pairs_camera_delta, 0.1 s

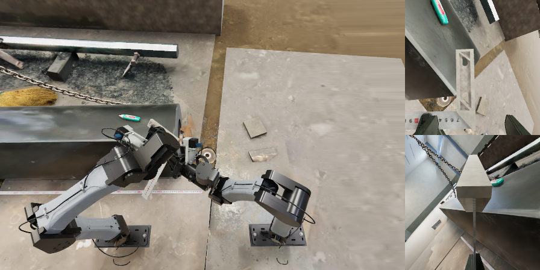R -132 73 849, -82 -50 27, 40 -16 90, 2. L -149 8 753, -4 -42 91, 49 -80 -35, 67. Camera 1091, -3 -50 -87

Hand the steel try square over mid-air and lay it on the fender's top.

R: position x=+0 y=-7 z=-15 rotation rx=+1.4 ry=-1.5 rz=+1.0 grip=-2 | L: position x=+2 y=+0 z=+2 rotation rx=+0.0 ry=-0.9 rz=+0.9 grip=+1
